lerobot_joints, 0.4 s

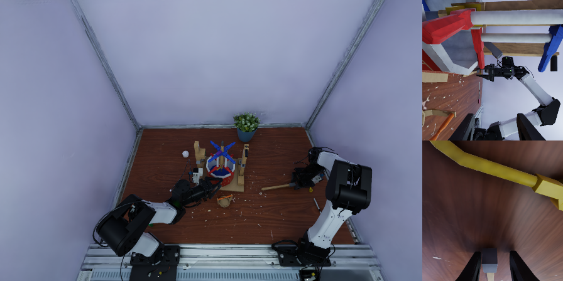R joints -17 113 71 -55 -13 65, 312 -362 16, -5 24 -97, -99 -14 1, 35. L joints -35 87 17 61 28 -86, 258 35 151, 47 -88 -12, 6 -10 99, 50. Camera -104 50 895, 64 3 -77, 1 -100 -3
{"right_j1.pos": -17.3, "right_j2.pos": 112.8, "right_j3.pos": 71.1, "right_j4.pos": -55.1, "right_j5.pos": -12.9, "right_j6.pos": 64.7, "right_grip.pos": 38, "left_j1.pos": -34.6, "left_j2.pos": 86.8, "left_j3.pos": 17.4, "left_j4.pos": 60.8, "left_j5.pos": 27.7, "left_j6.pos": -86.2, "left_grip.pos": 54}

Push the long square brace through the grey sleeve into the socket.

{"right_j1.pos": -17.1, "right_j2.pos": 113.0, "right_j3.pos": 71.3, "right_j4.pos": -53.9, "right_j5.pos": -13.2, "right_j6.pos": 64.4, "right_grip.pos": 37, "left_j1.pos": -34.6, "left_j2.pos": 86.8, "left_j3.pos": 17.4, "left_j4.pos": 60.8, "left_j5.pos": 27.7, "left_j6.pos": -86.2, "left_grip.pos": 54}
